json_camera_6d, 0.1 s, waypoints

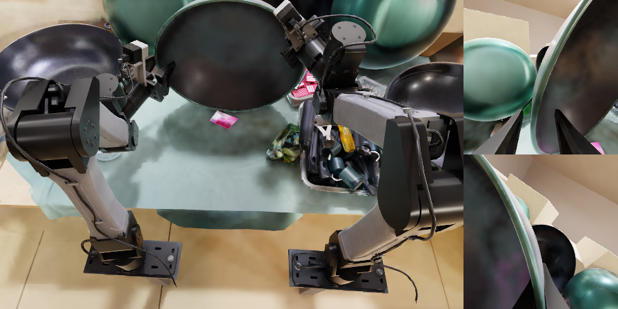R 120 -294 653, -44 -80 41, 74 -58 -34, 4. L -173 -231 746, 50 -78 37, 87 44 -24, 50. Camera 711, -1 -50 -86
{"right": {"position": [0.120, -0.294, 0.653], "rotation": [-0.511, -0.157, -0.845, 0.741, -0.580, -0.339], "gripper": 0.004}, "left": {"position": [-0.173, -0.231, 0.746], "rotation": [-0.022, -0.439, -0.898, 0.866, 0.441, -0.237], "gripper": 0.050}}

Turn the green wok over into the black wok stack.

{"right": {"position": [0.122, -0.294, 0.655], "rotation": [-0.514, -0.157, -0.843, 0.739, -0.580, -0.342], "gripper": 0.000}, "left": {"position": [-0.171, -0.239, 0.753], "rotation": [-0.016, -0.454, -0.891, 0.869, 0.434, -0.237], "gripper": 0.050}}
